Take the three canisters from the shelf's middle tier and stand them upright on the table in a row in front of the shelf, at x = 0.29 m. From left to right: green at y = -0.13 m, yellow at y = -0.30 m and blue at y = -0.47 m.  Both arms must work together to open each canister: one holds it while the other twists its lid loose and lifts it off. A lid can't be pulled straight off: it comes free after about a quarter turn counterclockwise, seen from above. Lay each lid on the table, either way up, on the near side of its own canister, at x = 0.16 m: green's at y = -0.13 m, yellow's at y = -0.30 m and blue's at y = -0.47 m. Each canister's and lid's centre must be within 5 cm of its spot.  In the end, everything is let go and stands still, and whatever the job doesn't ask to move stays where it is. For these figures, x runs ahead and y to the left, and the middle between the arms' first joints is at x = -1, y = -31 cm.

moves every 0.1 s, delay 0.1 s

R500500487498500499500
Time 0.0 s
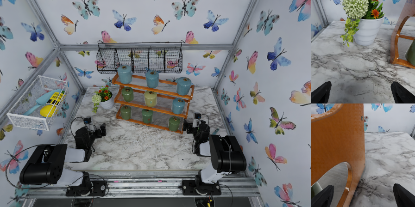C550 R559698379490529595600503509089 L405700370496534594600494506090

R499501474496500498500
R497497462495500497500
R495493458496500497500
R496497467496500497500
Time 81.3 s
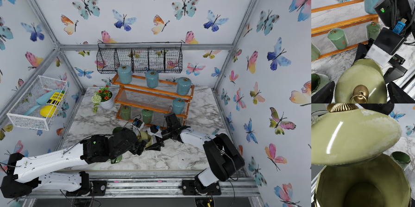C550 R484682331407526475475503597078 L482660330544564563582501443079

L498498504
R501501498 L498498504
L498498504
L498498504502498499490
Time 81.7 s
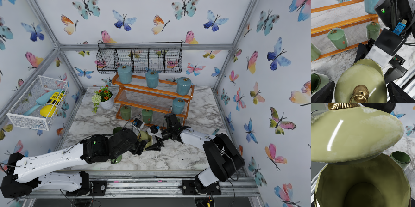C550 R484682331407526475475502597078 L482660330544564563582501443079

L498498504502498499490
L498498504
L498498504
L498498504
R502502508500504500490 L497498496502502499490
R505504515500509501490 L497499488502507499490
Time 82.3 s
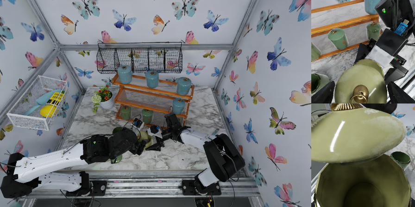C550 R485682331407526475475502597078 L481660330544564564582501443079

R507507524500515502490 L498502479501513499490
R509507533499519503490 L501505474501517498490
R505505539500523503490 L507520474500522498490
R500504543501524503490 L510532477500525498490
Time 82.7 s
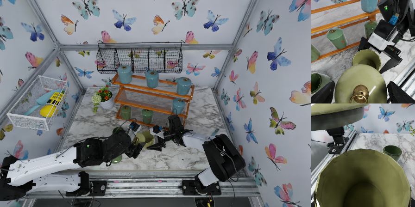C550 R488686337404525490490502599078 L478663325551562560575502434079

R498504535501520503490 L512527483499521498490
R494507532500519502490 L515526489500520497490
R492508530500519502490 L518524493501519494490
R490509530500520501490 L517530494501520494490
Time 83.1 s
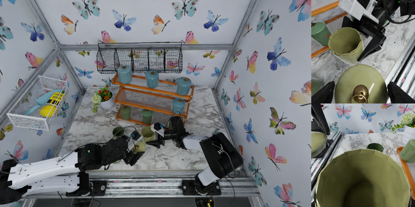C550 R487688344403524505506502600078 L479674322558564550564503423079

R488511528500520501490 L517534493501521494490
R487510527501521501490 L520531494501522492490
R489509526501520502490 L521527494501521492490
R490512527501520502490 L521528493501520492490
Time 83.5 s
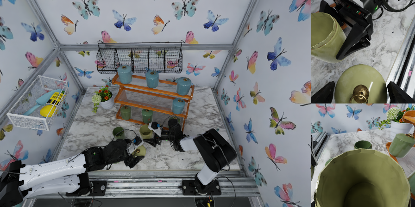C550 R484693350406526522524502597078 L479691322564565540551502414079

R491516528502520502490 L521527493502519491490
R494511522502515502490 L519515494502515492490
R496513518502512503490 L517513495502512492490
R497514516503510503490 L517510496503511491490
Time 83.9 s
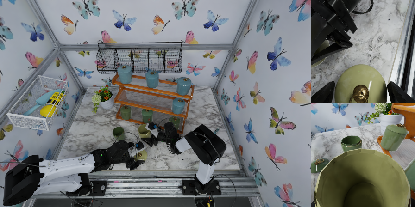C550 R482699354410528534536502593078 L481701321569565531540501408079

R496520513503508503490 L514519496502509492490
R497521509502506503490 L510523495501507494490
R497512508504505504490 L511514496501506494490
R498504508504504504490 L512506498502505493490
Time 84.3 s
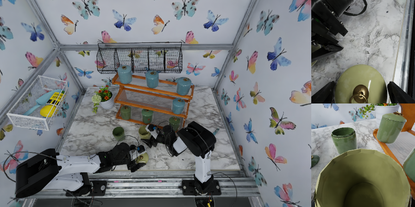C550 R482708356412529538540503591078 L482712320571565528536501407079

R497500507505503504490 L512502499502504492490
R497500505504503504490 L509504498501503494490
R498502505503503503490 L507505497500503495490
R498503504502502503490 L507503497500503495490
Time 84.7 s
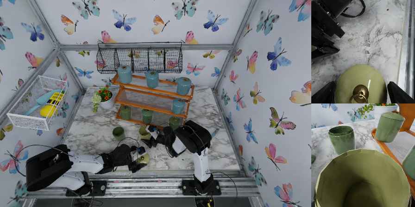C550 R481709357412527539541501591078 L483714321573562529536502407079

R498500504502502503490 L507503497499503496490
R498500504502502503490 L506505496499503496490
R498499503501502503490 L505506496499503497490
R498499503501502502490 L504504495499503497490
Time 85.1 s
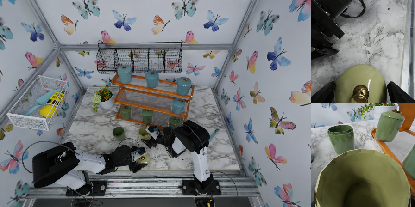C550 R481710357412526540541501591078 L483716321573561529536502407079

R498499503501502502490 L504501495499503497490
R498500503 L505500495499503497490
R498500503 L504500495498503498490
R498500503 L503501494498503498490
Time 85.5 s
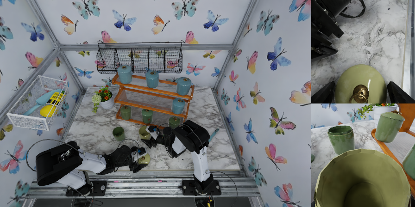C550 R481710357412526540541501591078 L484716321574560530536502407079

R498500503 L503501494498503498490
R498500503 L503501494498503498490
R499500503 L503501494498503499490
R499498503 L503501494498503499490
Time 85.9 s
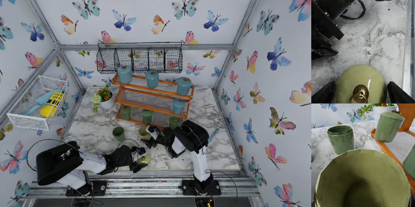C550 R481710357412526540542501591078 L484716321574560530536502407079

R499497503 L503502494497503499490
R499498502 L503501494497503499490
R499498502 L503501494498503499490
R499498501 L503502494497503499490
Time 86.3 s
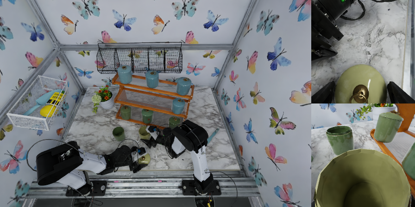C550 R481710357412525541542501591078 L484716321574560530536502407079

R499499501 L503502494497503499490
L503501494498503499490
L502502494498503499490
L502502494497503499490
L503502494497503499490
R500501501 L503505494498503499490
R500503501 L503508494498503499490
R500502501500500500514 L503507494498503499514
R500500501500500500512 L502506494497503499511
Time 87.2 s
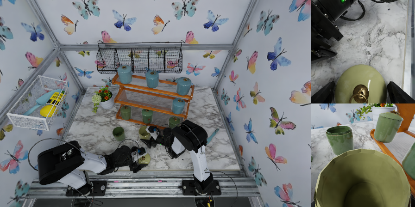C550 R481710357412525541543501590078 L484717321575559530536502407079

R499500501500500500511 L502505494497503500510
R500502501 L502503494497503499500
R507499497 L501492494497503499500
R513494494 L500483493497503499500
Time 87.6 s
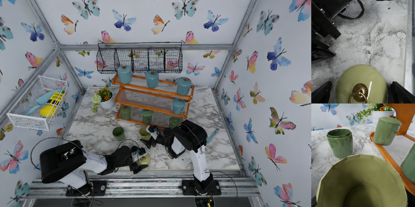C550 R481709358412522542543499590089 L484717321575559530535502407089

R523486489497500498500 L498468493497503499500
R529479486 L496461492497503500500
R532474486497502498500 L493456493496503502500
R530476485496503497500 L489458491494504505500
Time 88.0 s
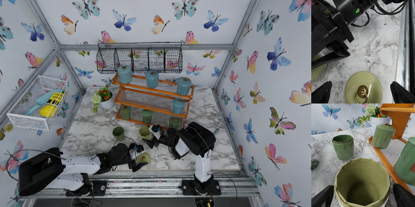C550 R487699355412519544544498590089 L484701322579553533536504407089

R526471485494509496500 L487466490493504507500
R524466487493514495500 L486473488492504509500
R525470491491520494500 L488486487492504509500
R526482494488523493500 L490492487492504508500
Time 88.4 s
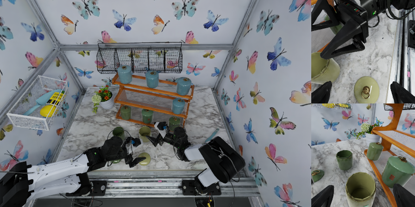C550 R493677351416510553552494585089 L482686323578554533536504407089

R523508499484520491500 L493498489493504506500
R526520507483523491500 L496500490494504504500
R528520511486526492500 L499500492495504502500
R531512511489529494500 L501498492496504501500
